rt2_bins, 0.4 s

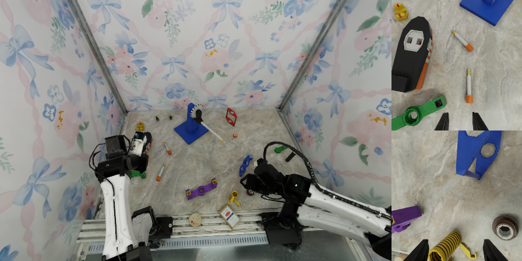R 147 -150 103, 41 35 -84, -16 -88 -44, 55. L 234 322 224, 59 -15 -79, -25 -97 0, 23. Camera -123 113 859, 62 -3 -78, -5 -100 1

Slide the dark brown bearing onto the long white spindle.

0 117 118 124 95 142 142 102 128 128 130 129 127 127 190
